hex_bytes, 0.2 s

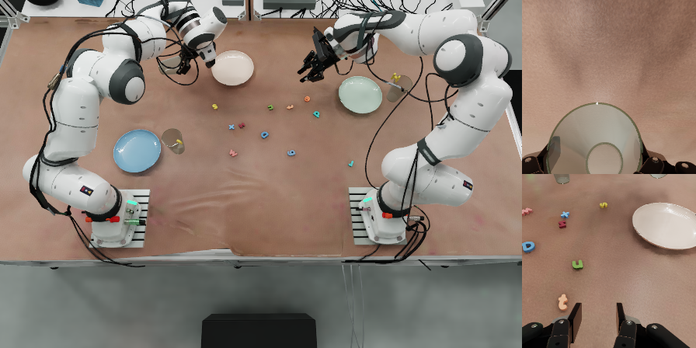R 185 1076 826, -69 71 -14, -19 0 98, 41. L -358 1109 903, -61 79 -1, 2 0 -100, 79. Camera 1193, 1 94 33, 100 -1 0

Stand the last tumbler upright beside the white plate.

8008008008008008008CF84E7E55A67D69627BA5A2
